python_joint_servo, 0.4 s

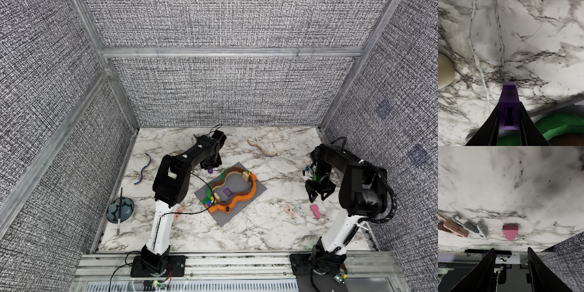R joints -9 109 74 -78 8 -18, 242 -364 62, -39 -6 -92, 17 -99 0, 49. L joints -27 128 102 -55 -10 -41, 432 118 45, 23 8 -97, 26 -97 -2, 26. Camera -127 75 880, 64 -1 -77, -1 -100 0
right.servo_j([-0.164, 1.895, 1.299, -1.361, 0.135, -0.316])
right.gripper.move(0.049)
left.servo_j([-0.467, 2.231, 1.788, -0.954, -0.173, -0.716])
left.gripper.move(0.026)

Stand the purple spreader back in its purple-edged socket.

right.gripper.move(0.050)
left.servo_j([-0.619, 2.226, 2.113, -1.322, -0.199, -1.035])
left.gripper.move(0.000)
